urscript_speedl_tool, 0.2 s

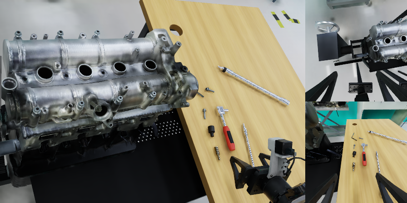R 528 630 318, -18 50 85, 97 -3 22, 91. L -124 433 247, -9 90 43, 97 -2 24, 92. Camera 740, 32 78 53, 93 -38 0

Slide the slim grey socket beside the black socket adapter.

speedl(in_tool([0.000, 0.003, 0.001, -0.02, 0.02, -0.02]), a=5) # right
rq_move(1) # right
speedl(in_tool([0.000, 0.000, 0.000, 0.00, 0.00, 0.00]), a=5) # left
rq_move(0) # left
